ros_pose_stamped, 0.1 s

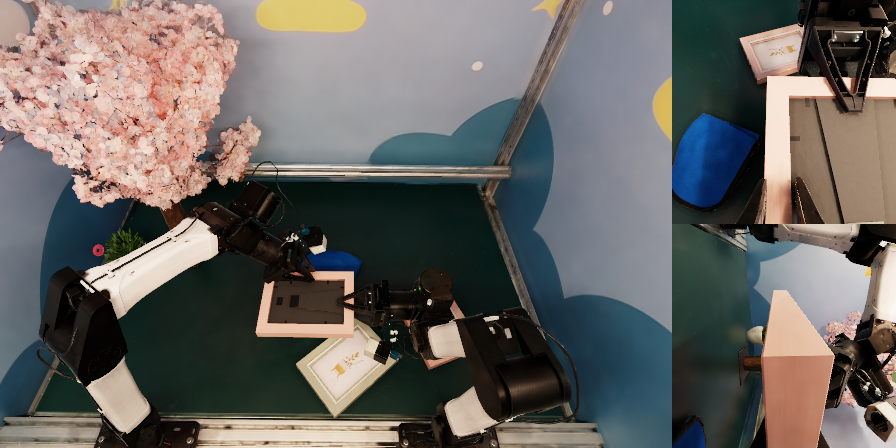R 222 -91 180, 1 100 1, 1 -1 100, 19. L 288 -15 195, -6 -71 -70, -100 3 5, 21. Camera -130 -75 868, 64 0 -77, 1 -100 0
right_pose: {position: {x: 0.2221, y: -0.0910, z: 0.1796}, orientation: {x: 0.005, y: 0.705, z: 0.709, w: 0.001}}
right_gripper: {position: 0.0185}
left_pose: {position: {x: 0.2882, y: -0.0146, z: 0.1950}, orientation: {x: 0.647, y: -0.656, z: 0.255, w: 0.294}}
left_gripper: {position: 0.0211}

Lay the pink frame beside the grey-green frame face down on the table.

right_pose: {position: {x: 0.2210, y: -0.0910, z: 0.1765}, orientation: {x: 0.009, y: 0.708, z: 0.706, w: -0.004}}
right_gripper: {position: 0.0463}
left_pose: {position: {x: 0.2883, y: -0.0157, z: 0.1967}, orientation: {x: 0.653, y: -0.648, z: 0.251, w: 0.301}}
left_gripper: {position: 0.0000}
